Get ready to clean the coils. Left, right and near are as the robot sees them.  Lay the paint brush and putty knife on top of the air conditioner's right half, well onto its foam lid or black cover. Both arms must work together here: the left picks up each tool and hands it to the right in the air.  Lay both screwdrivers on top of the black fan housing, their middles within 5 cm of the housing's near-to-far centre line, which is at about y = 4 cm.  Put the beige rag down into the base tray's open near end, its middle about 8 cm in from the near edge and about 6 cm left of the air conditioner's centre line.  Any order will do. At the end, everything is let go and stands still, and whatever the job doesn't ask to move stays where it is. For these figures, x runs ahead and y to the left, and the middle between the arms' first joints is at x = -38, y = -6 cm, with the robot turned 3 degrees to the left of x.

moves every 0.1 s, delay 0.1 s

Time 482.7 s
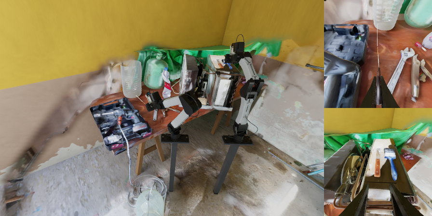C536 R635607568505541591600504493046 L468686519455554571584499554009

R503509480496496498500 L519470509503509502492
R502511478495496498500 L523473508501509500492
R503512474494495498500 L527467509501510501492
R503511481495496499500 L520471509502508502492
R503510481495496499500 L521472508502508501492
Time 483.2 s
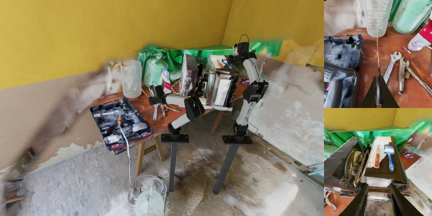C536 R637605557502542591600503497046 L475671522460550577589500546009

R502512479494496498500 L525475507501508500492
R502514476493495498500 L529469509502508500492
R502511482495496498500 L522474507502506500492
R502510482496496499500 L520475506501505500492
R502512480495495499500 L521477505500505499492
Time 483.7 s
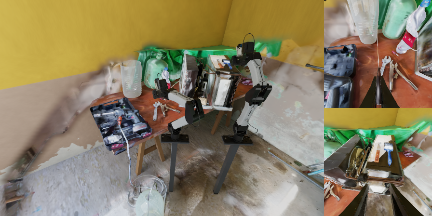C536 R638603546499543590600502500046 L485659526468547582593500536009

R503514476493495499500 L525471507501506500492
R501512483495495498500 L519476505502503500492
R499511493496496499500 L519477505501503499492
R499514502495497499500 L521477504500503499492
R500517506494498499500 L524471507501505499492
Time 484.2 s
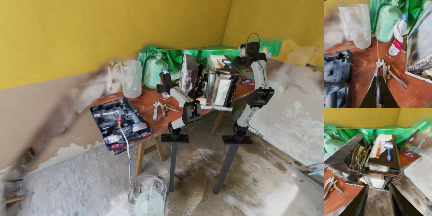C536 R638602537496544590600502504046 L494647528476544586596500527009

R501516507495499499500 L517480506500503499492
R502515508495499499500 L516483507499503499492
R502516508495499499500 L520482507498503499492
R501515507495499499500 L524476509500505499492
R500513506496499500500 L517482507
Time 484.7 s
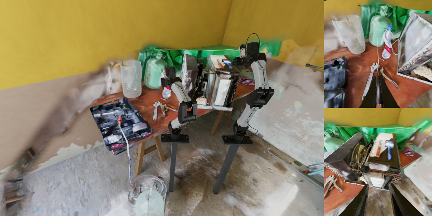C536 R638604537495546589600501505046 L504634531483541590598500518009

R500508504 L518485508499502500492
R500503502 L522486511497503500492
L526481514498504500492
L516488510
L517491511499501499492
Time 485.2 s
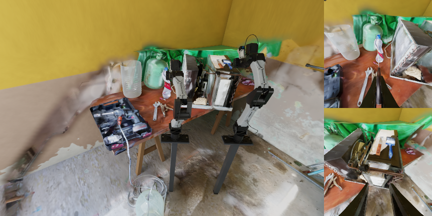C536 R638606538495549587600501506046 L515623535491538592600501510009

L522492514498502500492
L529488518498504500492
L519495512
L519497514498500500492
L524497517498501500492
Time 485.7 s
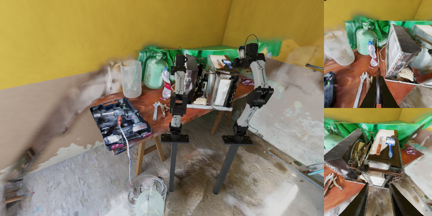C536 R638606538495549587600501506046 L525616541497537593600501503009

L531496523498502500492
L521501518497501500492
L521502518497500500492
L525499521498501500492
L532499525498502501492
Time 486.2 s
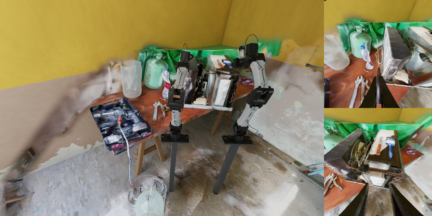C536 R638606538495549587600501506046 L536612548502536593600500498009

L524504520497501501492
L522506523497501501492
L524504526
L529504531498501500492
L522508524
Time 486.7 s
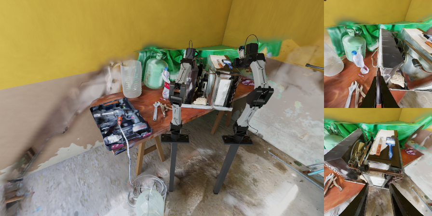C536 R638606538495549587600501506046 L547609558506536593600501493009

L519510526
L520508530499500501492
L525509537
L520514529
L519516530497500501492
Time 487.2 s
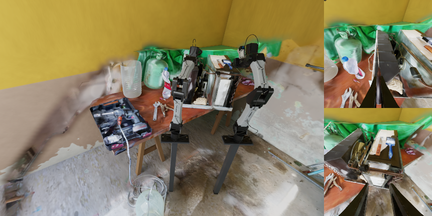C536 R638606538495549587600501506046 L556610569508536593600501492009

L518512532
L521512538
L518516530497499501492
L517523528495499501492
L516524527494499501492
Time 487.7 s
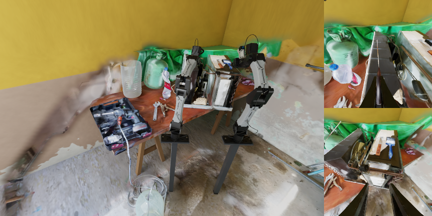C536 R638606538495549587600501506046 L562612582508536593600500491009

L513527524492499501492
L510533519490499502492
L507534514490499502492
L505531512491500501492
L504524508493500500492
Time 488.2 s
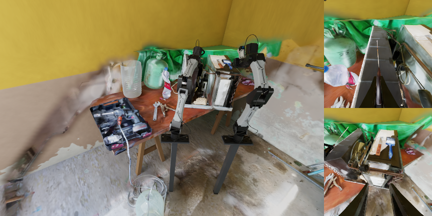C536 R638606538495549587600501506046 L566619590507543590600501492009

L504519506494500500492
L504516504495500500492
L503515504496500500492
L503517503496500501523
L503517503496500501523
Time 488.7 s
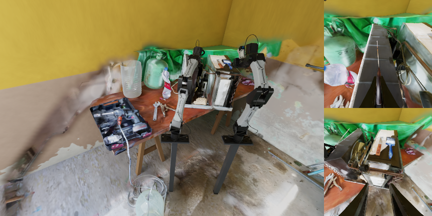C536 R638606538495549587600501506046 L566620590507545589600501492012

L503517503496500501516
L502517504496500501500
L501515503496500501500
L501511502
L497492493501500499500
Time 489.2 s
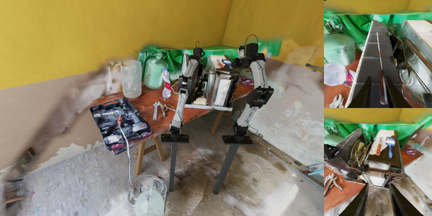C536 R638606538495549587600501506046 L567624592506547588600501493031

L495477487504500498500
L493466483507500497500
L492464483507500497500
L491458481508500497500
L492456481509500496500
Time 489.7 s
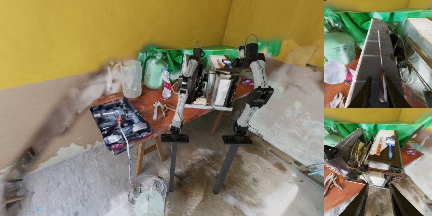C536 R638606538495549587600501506046 L566624590506548587600501492031

L492456481509500496500
L492456481509500496500
L492458482509500497500
L492460483508500497500
L492461483508500497500
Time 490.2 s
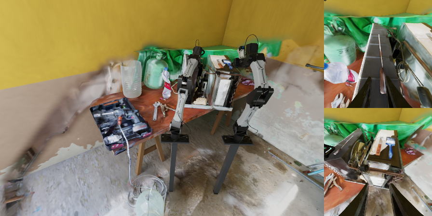C536 R638606538495549587600501506046 L565619588507545589600500492031

L492460483509500497500
L492458482509500497500
L492460483509500497500
L493464485508500497500
L494467487507500497500
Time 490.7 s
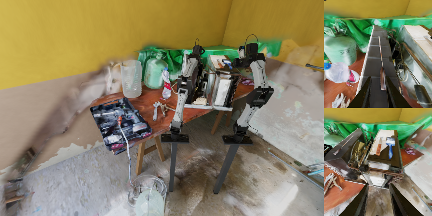C536 R638606538495549587600501506046 L564616587507544590600499492031

L494468487507500497500
L494468488507500497500
L495469488507500497500
L495471488507500498500
L496478490505500498500
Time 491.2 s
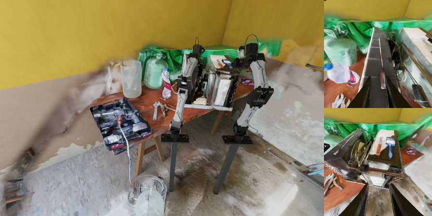C536 R638606538495549587600501506046 L564613585508541591600498492031

L498488496503500499500
L500498502
L501506504
L502507504
L502508504
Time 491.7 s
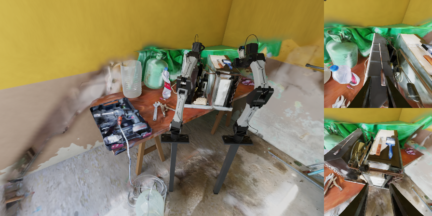C536 R638606538495549587600501506046 L563606582509537593600496492031

L502508504
L502508504
L502508504
L501508504
L501508504
L502507503
L502506503
L501504502
L500502500
hold
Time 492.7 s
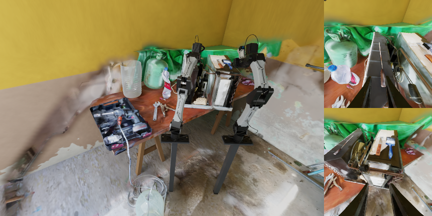C536 R638606538495549587600501506046 L563608584508538592600497492031

hold
L499497498
L499497498
L499497498
L499497499
L499497499
L499497498
L499497498
L492498485499498500500
L484500472498496501500
L477496462498494500500
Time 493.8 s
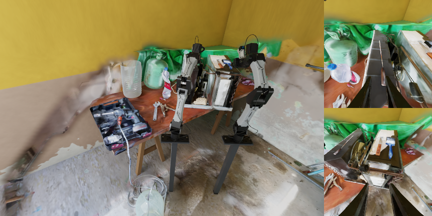C536 R638606538495549587600501506046 L563611582508541591600498493031

L481486468501494499500
L480485467502493498500
L479496465498493500500
L477503461496492501500
L484499471498494500500
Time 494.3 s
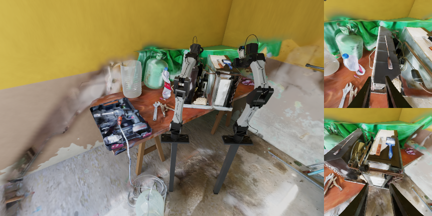C536 R638606538495549587600501506046 L554610569502544590600499499031

L483497470499493500500
L481501466498493500500
L477503460497492500500
L483498471499493500500
L480500473499492500500
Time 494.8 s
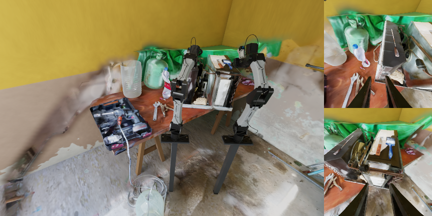C536 R638606538495549587600501506046 L547611556495548588600500505031

L477510473497491500500
L478513475496492500500
L474515480498490500500
L470521484498489500500
L475518490498490500500
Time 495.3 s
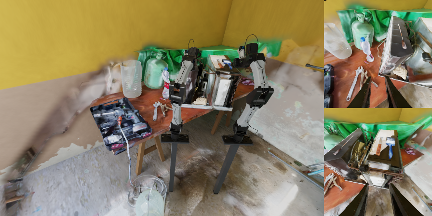C536 R638606538495549587600501506046 L540615546489551585599501512031

L476520499499490500500
L475525505500489499500
L475528505499490500500
L475530508498490500505
L476530511499490500505
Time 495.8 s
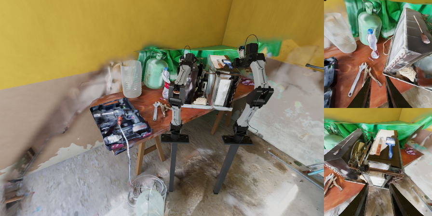C536 R638606538495549587600501506046 L532626547481554582597501522032

L476533514499490499500
L482523508499493499500
L482524509499493499500
L482528513500493499500
L479538516498492499500
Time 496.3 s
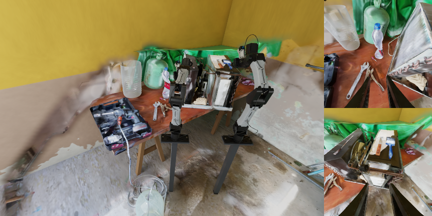C536 R638606538495549587600501506046 L525636552473554580595500531035

L485531511496494500500
L485533512496494499500
L484535515497493499500
L479542517496492499500
L485536512496494499500
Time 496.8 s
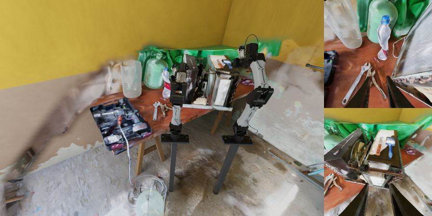C536 R638606538495549587600501506046 L519647558467554577592500539035

L484535512496494499505
L483534514498493499505
L479542517497492499500
L484537510495493499500
L483536510495493499500
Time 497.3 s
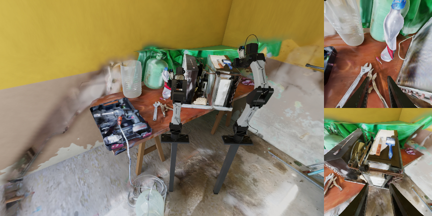C536 R638606538495549587600501506046 L513660564463556574589500545040

L482534513498492499500
L477541515497491499500
L482536508495493500500
L483536508496492500500
L483535512498492500500
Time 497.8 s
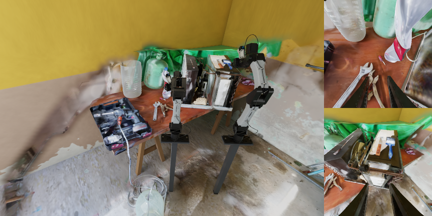C536 R638606538495549587600501506046 L508672570459559570586500551040

L481541513497491500500
L482547512495490500500
L484546513496490499500
L487537512497491500500
L488532514499491500500
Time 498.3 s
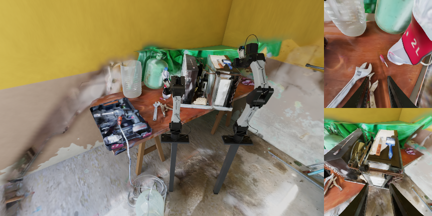C536 R638606538495549587600501506046 L504688576455562564582501557040

L490524516501491500500
L491521517501491500500
L492513512502493500500
L493510512502494500500
L494508512502494500500
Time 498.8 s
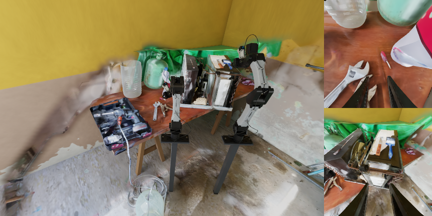C536 R638606538495549587600501506046 L503699580452565559579502561040

L494510512502494501500
L495511509501494501500
L495508508501495501500
L496506509502495501500
L496505509502496501500
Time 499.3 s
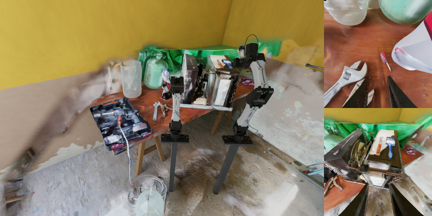C536 R638606538495549587600501506046 L502704582451566557577502564040

L496507509501496501500
L496506508501496501500
L496504506501496501500
L496501505501496501500
L496500505501497502500
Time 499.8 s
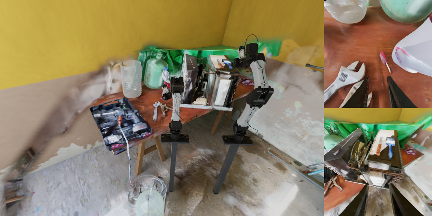C536 R638606538495549587600501506046 L502706584450566556576501565040

L496500504501497502500
L496502503501497502500
L497501502
L497500502
L498498502
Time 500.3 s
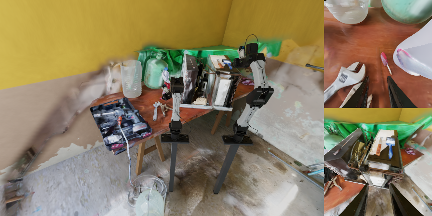C536 R638606538495549587600501506046 L501707584448565555574502567040

L500498502
hold
hold
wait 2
L503509506
L505518512
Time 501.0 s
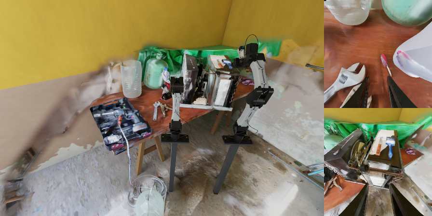C536 R638606538495549587600501506046 L501706585447564556574501568040

L506525515
L508526514
L507520513
L506514512
L505509509
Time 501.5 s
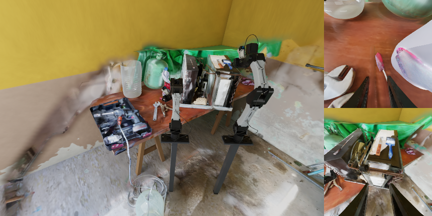C536 R638606538495549587600501506046 L502716591447564555573502568040

L504508507
L504504504
L504502502
L504500501
L504500501
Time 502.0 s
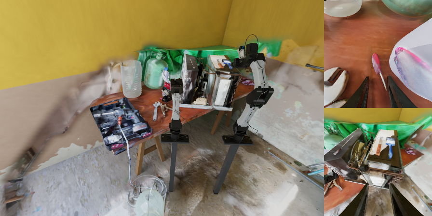C536 R638606538495549587600501506046 L502718593447564556573501568040

L504501500499501500489
L504501500499501500489
L503501499499501500494
L502502499
L501502499
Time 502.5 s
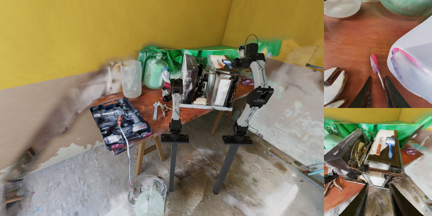C536 R638606538495549587600501506046 L502718593447564556574501568029

L500502499
L500501499499500500484
L500501499499500500484
L500500500500500500493
hold
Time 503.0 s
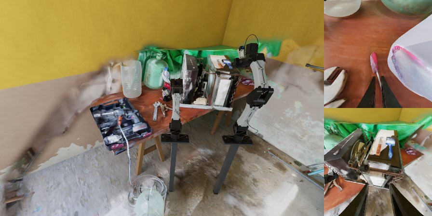C536 R638606538495549587600501506046 L503718593447564556574502568014

hold
hold
L500500500500500500487
L500500500500500500487
hold
hold
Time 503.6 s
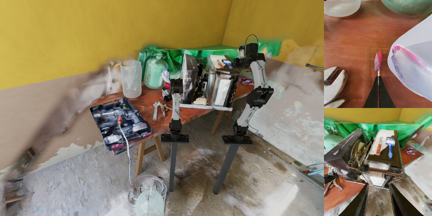C536 R638606538495549587600501506046 L503718593447564555574502568003

hold
L498491496
L496482493
L495472486
L493462479
L491453475
L491449474503501499498
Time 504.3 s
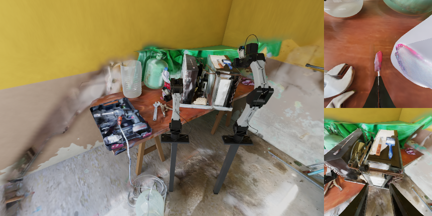C536 R638606539495549587600501506046 L502714589447566554574504568003

L493462481
L493477488
L493491491
L493496490
L493495491
